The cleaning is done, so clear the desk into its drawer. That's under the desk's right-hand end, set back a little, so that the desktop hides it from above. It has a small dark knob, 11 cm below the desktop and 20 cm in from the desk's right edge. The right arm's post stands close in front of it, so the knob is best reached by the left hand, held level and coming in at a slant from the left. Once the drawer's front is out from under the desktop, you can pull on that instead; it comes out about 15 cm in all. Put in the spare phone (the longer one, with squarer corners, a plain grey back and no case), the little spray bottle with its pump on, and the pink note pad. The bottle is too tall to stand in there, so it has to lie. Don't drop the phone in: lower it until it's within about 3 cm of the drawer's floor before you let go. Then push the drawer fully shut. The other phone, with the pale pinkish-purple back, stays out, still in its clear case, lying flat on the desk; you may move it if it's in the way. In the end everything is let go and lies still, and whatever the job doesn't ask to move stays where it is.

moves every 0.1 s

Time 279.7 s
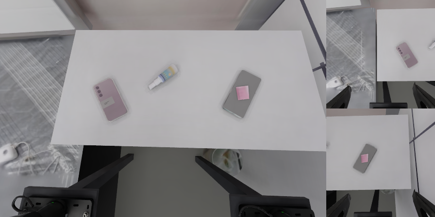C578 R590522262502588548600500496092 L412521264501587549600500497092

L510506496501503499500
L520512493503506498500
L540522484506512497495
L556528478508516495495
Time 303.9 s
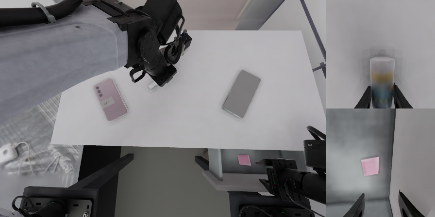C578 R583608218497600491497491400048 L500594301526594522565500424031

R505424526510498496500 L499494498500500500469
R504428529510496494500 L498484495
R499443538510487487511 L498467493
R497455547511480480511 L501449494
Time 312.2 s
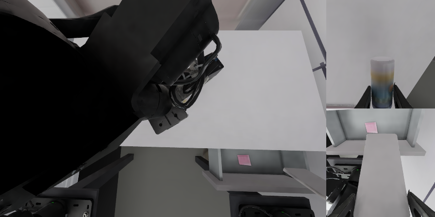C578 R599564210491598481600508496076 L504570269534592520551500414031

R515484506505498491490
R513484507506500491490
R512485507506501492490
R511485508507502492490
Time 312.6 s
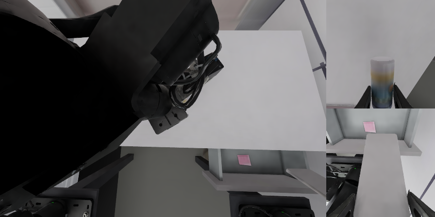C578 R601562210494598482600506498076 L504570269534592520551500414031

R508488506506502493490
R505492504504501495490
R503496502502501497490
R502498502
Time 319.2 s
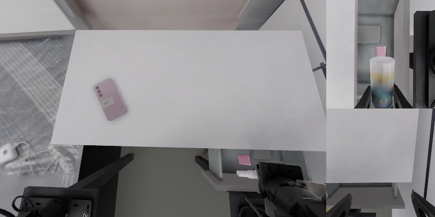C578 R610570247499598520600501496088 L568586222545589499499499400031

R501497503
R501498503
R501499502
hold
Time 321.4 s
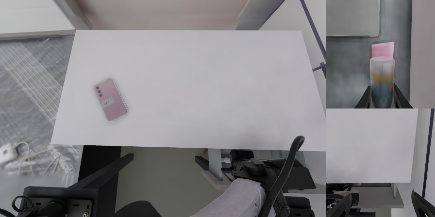C578 R611570248500598520600501497088 L572625223538593497497498400031

L500512501
L502502501
L500501501502499500514
L500501501502499500511
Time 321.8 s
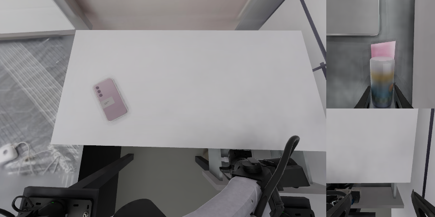C578 R611570248500598520600501497088 L572627223538592497497498400037

L500501501502499500510
hold
L499502500
L498502499
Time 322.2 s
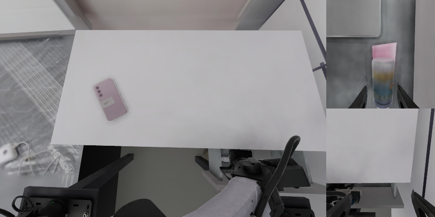C578 R611570248500598520600501497088 L573627224539592498497499400042

L498502499
L498501498
L498489499500500499500
L497478499500500497500
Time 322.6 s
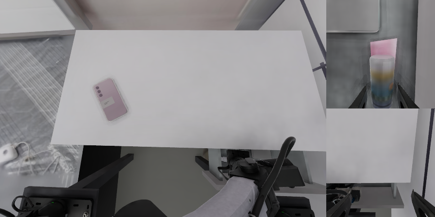C578 R611570248500598520600501497088 L570630223536593498497499400042

L496451500500500493500
L501420502500500487500
L497401503500500482500
L490395504500499480500
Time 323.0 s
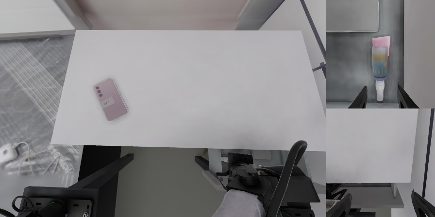C578 R611570248500598520600501497088 L566613222545589500497501400042

L474408501499498481491
L464422499498497482491
L464444501497497487492
L472459503497497490500
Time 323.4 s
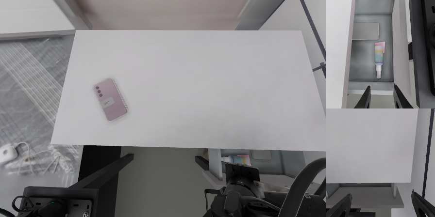C578 R611570248500598520600501497088 L556591220560580501499502400031

L486474505497498493500
L493483505497499496500
L498486505497499497500
L500485506498499497500
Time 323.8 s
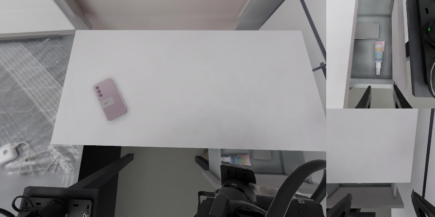C578 R611570248500598520600501497088 L553589220561579501500501400030

L500485506498499497500
L500485506498499497500
L500486505499499497500
L500489503
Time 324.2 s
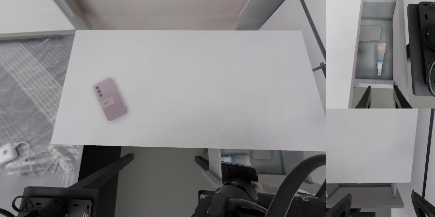C578 R611570248500598520600501497088 L554586221563577501501500400030

L500495500
hold
L499502500
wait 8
L490507497500498497492
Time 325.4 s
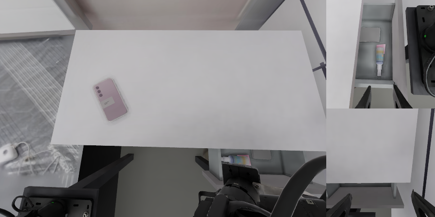C578 R611570248500598520600501497088 L553585221564577501501500400028

L481512493500495494492
L463521485501490490483
L453524478502486486486
L455536469502483486485
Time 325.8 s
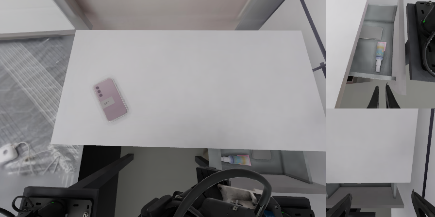C578 R611570248500598520600501497088 L542591217576564508510501400004

L463548463502482487491
L476558463502480489500
L482573466502479493500
L488570475502479496500
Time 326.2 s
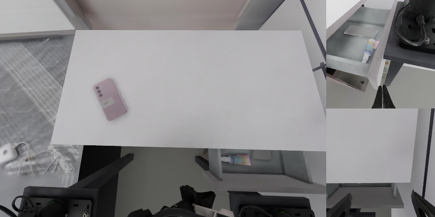C578 R611570248500598520600501497088 L537607201585549519523499403000

L492559484503480496500
L509540499504482493500
L524528507505485491500
L524520516505489492500
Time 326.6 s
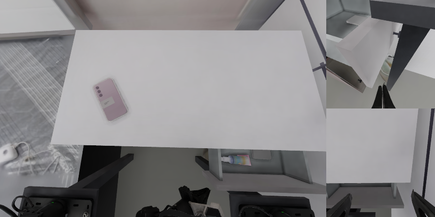C578 R611570248500598520600501497088 L541620199585542533536499407000

L519516519505492494500
L510513528505495496500
L504510540506495497500
L500510546508496499500
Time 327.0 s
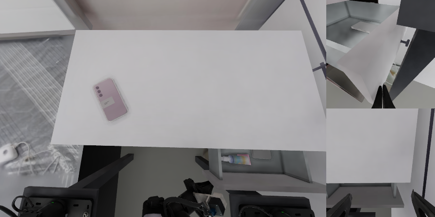C578 R611570248500598520600501497088 L545622206586535536539498408000

L500510549511496501500
L499510555516493505500
L497510557521490509500
L496509552524489512500
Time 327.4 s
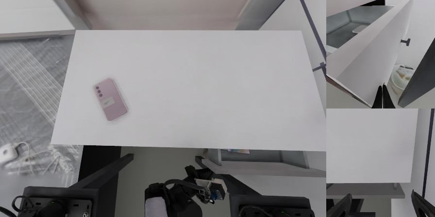C578 R611570248500598520600501497088 L547622218585533541540510409000

L496509546526489514500
L494509543527489514500
L493509543528489515500
L492509546528488516500
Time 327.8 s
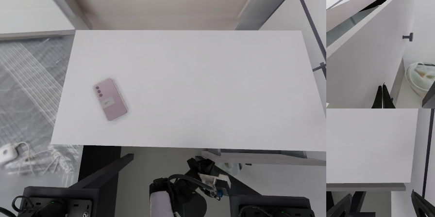C578 R611570248500598520600501497088 L549623226580531551540534415000

L491509548528487516500
L490508549527486515500
L489508549525487515500
L489507544519488511500
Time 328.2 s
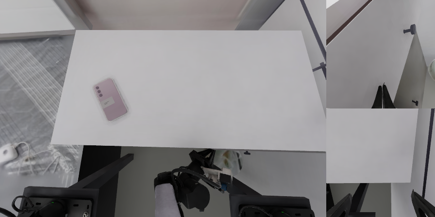C578 R611570248500598520600501497088 L549624236574527561539556427000

L488507539513490508500
L488507535508491505500
L488507532506492504500
L489507527504492503500
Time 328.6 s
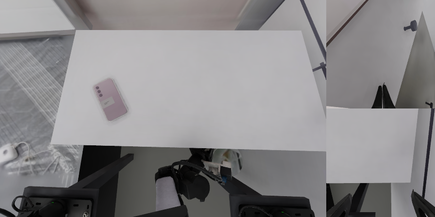C578 R611570248500598520600501497088 L549623242572526564538562432000

L490508521504493502500
L490508517503493502500
L491508514503493502500
L491508514503494502500
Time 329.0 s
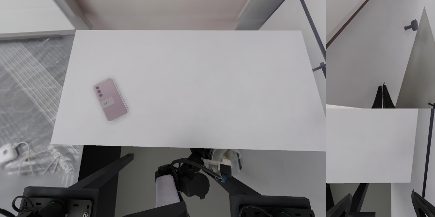C578 R611570248500598520600501497088 L549623244571526565539563433000

L491508514503493502500
L491508513502494502500
L491507510501495502500
L491505510501495501500
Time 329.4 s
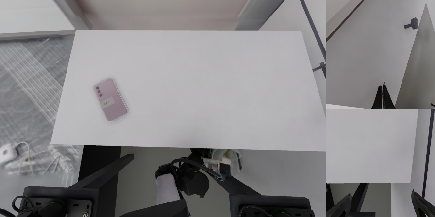C578 R611570248500598520600501497088 L549624244571525566539564434000

L491504510501495501500
L491504510501495502500
L491505510501495502500
L491504510501495502500
L492504509501495502500
L491504510501495501500
L492504510500495501500
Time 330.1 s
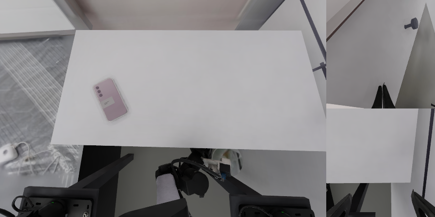C578 R611570248500598520600501497088 L549624244571524566539564434000

L491504510500495502500
L491504510500495502500
L492504509500495502500
L488502498500495502500
L484501487500495502500
L472497468492499499528
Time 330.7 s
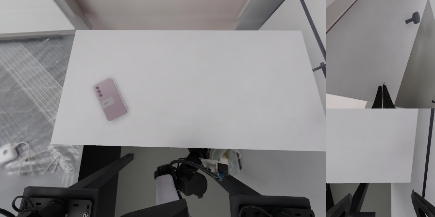C578 R611570248500598520600501497088 L544626244567527569540566436005

L467489449484505495528
L474475439473513486540
L491461432465520477540
L503464437465522477540
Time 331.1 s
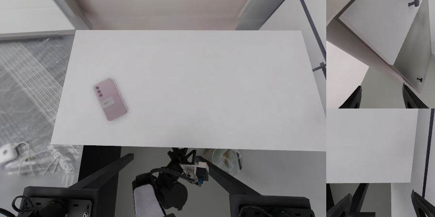C578 R611570248500598520600501497088 L527624237567537564544550425067

L508475441469523481532
L514482450478520486517
L518485458485518490505
L520483464490515492500
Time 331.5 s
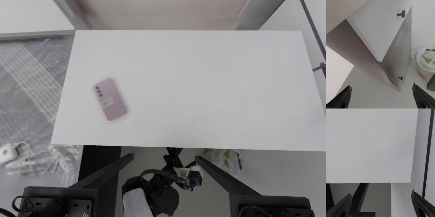C578 R611570248500598520600501497088 L525623231574540553543533416091

L520482466492514492500
L519483468493514493500
L517484469494514494500
L516486472495513495500
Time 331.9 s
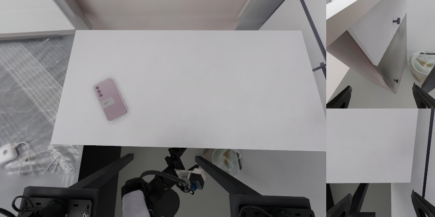C578 R611570248500598520600501497088 L527620228578539549540528413091

L512492477496510497500
L507498485497507498500
L503500492499504499500
L500501497
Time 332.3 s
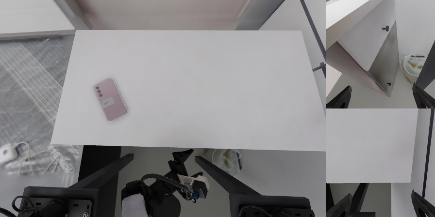C578 R611570248500598520600501497088 L530618223583538542535524409091

L499503499
L499503500
L499503500
L499502500
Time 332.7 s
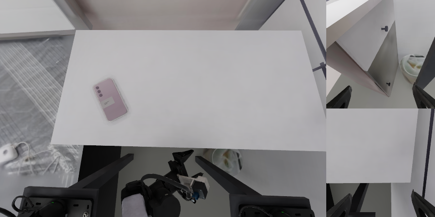C578 R611570248500598520600501497088 L530618223583538541534524409091

L499502501
L498502501
L498503501
L499503501
L498503501
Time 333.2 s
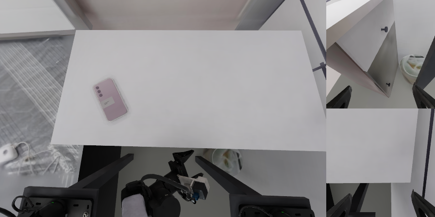C578 R611570248500598520600501497088 L530618223583537541534524409091

L498503501
L498503501
L498503501
L498503501
L499502501
hold
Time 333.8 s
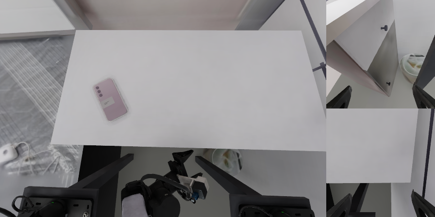C578 R611570248500598520600501497088 L530619223583538541534524409091

hold
hold
hold
hold
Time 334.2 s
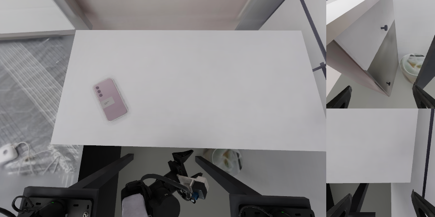C578 R611570248500598520600501497088 L530619223583538541534524409091

hold
hold
hold
hold
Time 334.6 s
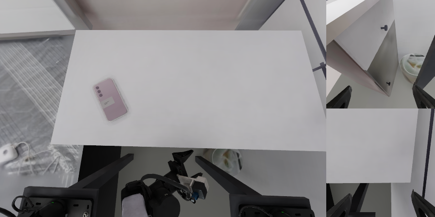C578 R611570248500598520600501497088 L530619223583538541534524409091

done
